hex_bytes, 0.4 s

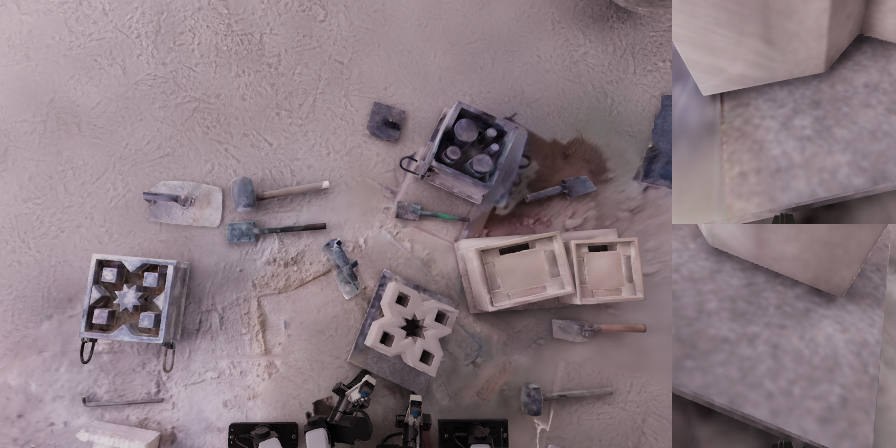R 323 1364 -366, 18 58 79, 98 -19 -8, 0. L 164 1351 -294, 49 52 70, 81 5 -59, 0. Camera 1377, 6 99 12, 100 -6 0

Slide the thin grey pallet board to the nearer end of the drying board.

70D73A7728626B586EFFF6C078679584174487EFFF
